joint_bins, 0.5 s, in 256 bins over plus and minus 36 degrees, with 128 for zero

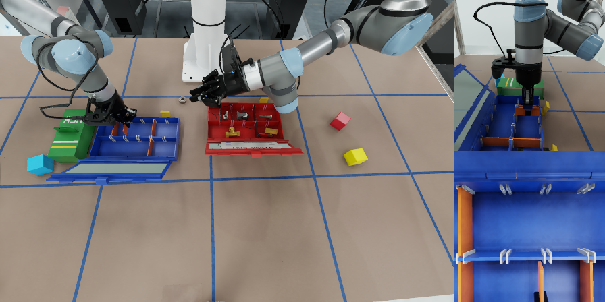R joints 34 -81 109 -79 113 66, 382 -326 59, 0 -1 -100, -3 -100 1, 3. L joints -29 -127 -80 -177 -116 -9, 381 -50 217, -1 -91 -42, -100 1 0, 24. Camera 803 7 704, -41 7 -91, 5 100 5

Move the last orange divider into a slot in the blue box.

129 126 128 129 129 127 0 128 128 128 128 128 128 68
